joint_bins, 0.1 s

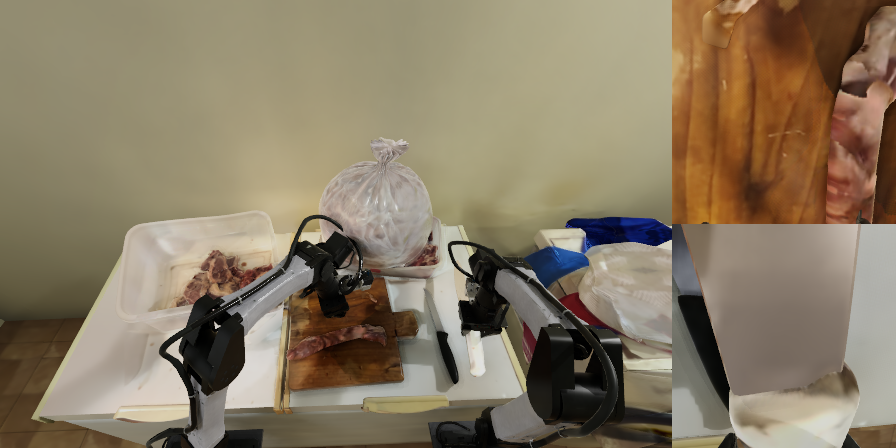R joints -5 90 63 -71 1 3, 234 -331 98, -12 0 -99, -14 -99 1, 41. L joints -40 116 100 -63 9 36, 319 14 121, 6 -23 -97, -97 -24 0, 62. Camera -89 6 886, 68 0 -74, -3 -100 -3

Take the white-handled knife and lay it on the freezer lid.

124 132 125 135 128 122 0 128 128 128 128 128 128 173
